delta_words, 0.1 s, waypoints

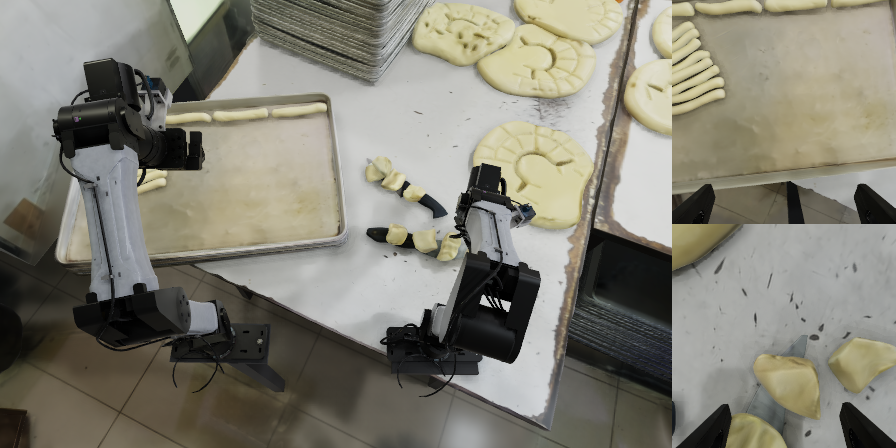R 317 854 386, 36 93 12, 29 2 -96, 74. L -303 609 452, 1 88 47, 100 -1 -1, 95. Camera 925, -1 89 46, 100 1 0

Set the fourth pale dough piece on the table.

R left 2 down 11 near 2 tipnear 2 ccw 1 open 1 L open 1
